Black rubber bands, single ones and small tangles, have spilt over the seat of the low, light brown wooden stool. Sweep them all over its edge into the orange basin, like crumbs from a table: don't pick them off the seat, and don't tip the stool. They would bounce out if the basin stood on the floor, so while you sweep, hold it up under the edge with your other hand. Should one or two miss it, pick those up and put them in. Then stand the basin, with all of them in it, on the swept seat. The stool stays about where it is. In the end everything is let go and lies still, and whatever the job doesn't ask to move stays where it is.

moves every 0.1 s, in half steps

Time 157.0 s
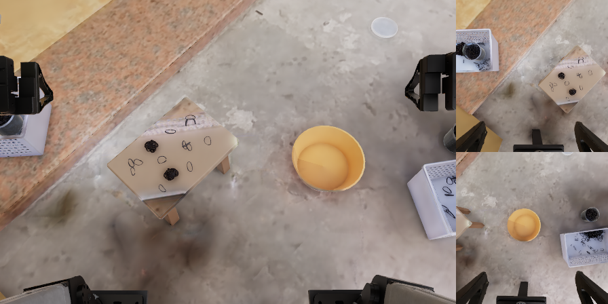C565 R572604313504590544600496499094 L427608318496590544600502505093

R502512502500500502460
R503524505500500502460
R505550507497500506468
R509564511499502506488
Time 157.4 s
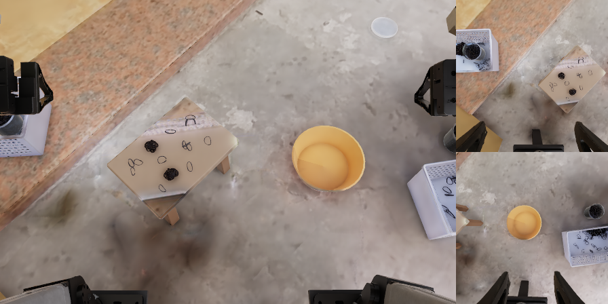C565 R573611314503592540600497499046 L427608318496590544600502505093

R509554511503502506494
R508552517507500507500
R509552521509498507500
R511564522509498509500
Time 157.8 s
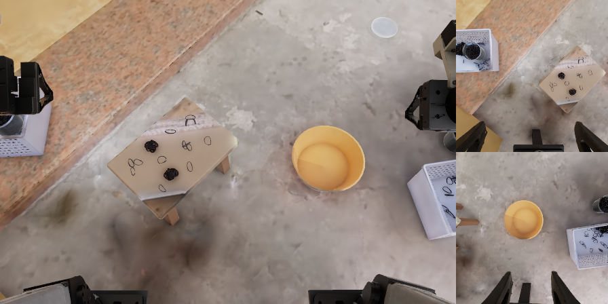C565 R574623315500593537600501497043 L427608318496590544600502505093

R505542519509498507500
R505540521509498505500
R507544523509498507500
R509566521505498509500
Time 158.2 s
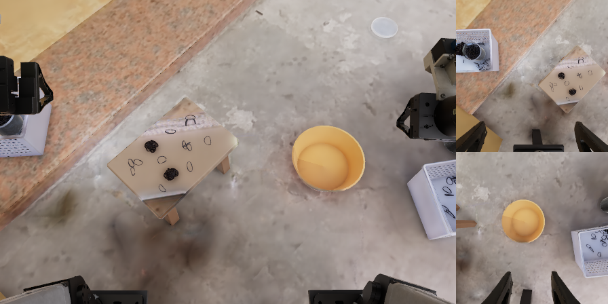C565 R576634316498593537600504496043 L427608318496590544600502505093

R508548517505498507500
R507552523505498507500
R509558525505498509500
R511576524501498510500
